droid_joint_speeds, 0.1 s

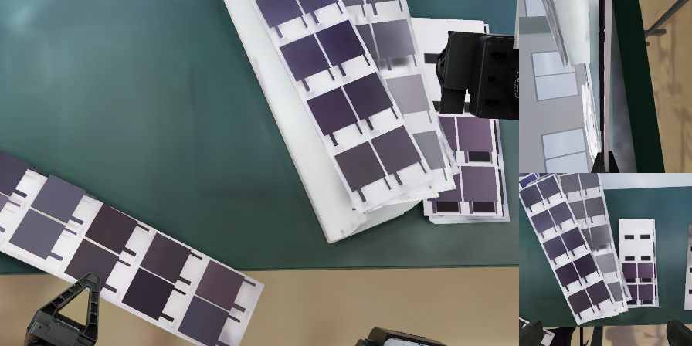R joints -13 76 99 -85 -6 -11, 270 -357 311, 46 -1 -89, -3 -100 0, 92. L joints -97 121 21 70 -67 64, 119 -1 27, 88 -44 -19, -15 12 -98, 3. Camera -11 -6 1021, 25 -18 -95, -4 -98 17

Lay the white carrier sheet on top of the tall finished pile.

[0.00, 0.00, 0.00, 0.00, 0.00, 0.00, 0.00, 0.02, -0.73, -0.03, -0.66, 0.03, 0.07, 1.00]
